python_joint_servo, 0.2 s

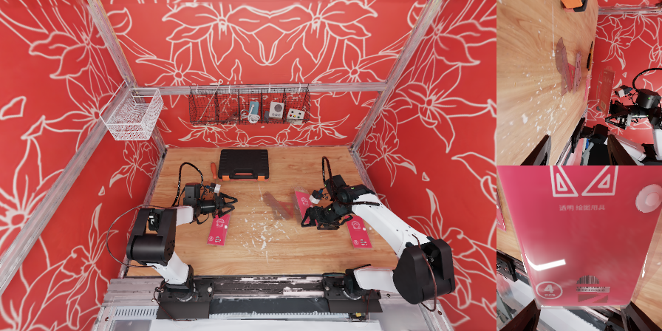R joints 13 77 55 -65 -28 11, 196 -179 130, -4 47 -88, 5 -88 -47, 80. L joints -3 94 35 11 65 -47, 305 137 109, 25 -92 -30, 10 -28 95, 55. Camera -131 61 897, 64 1 -77, -1 -100 -2
right.servo_j([0.234, 1.347, 0.967, -1.137, -0.486, 0.185])
right.gripper.move(0.080)
left.servo_j([-0.049, 1.641, 0.617, 0.192, 1.136, -0.812])
left.gripper.move(0.055)

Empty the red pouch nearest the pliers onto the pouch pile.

right.servo_j([0.071, 1.228, 0.867, -1.245, -0.134, 0.043])
right.gripper.move(0.074)
